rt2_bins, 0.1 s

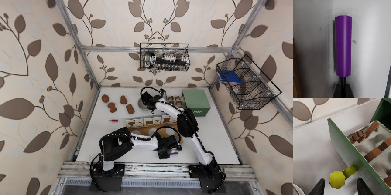R 480 -52 112, 67 -47 -58, -55 -83 4, 45. L 106 -64 14, 2 -28 -96, -100 -7 0, 5. Camera -124 55 898, 63 1 -77, 1 -100 -1

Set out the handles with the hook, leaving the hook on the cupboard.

0 127 119 131 135 134 125 132 129 129 139 129 123 127 255
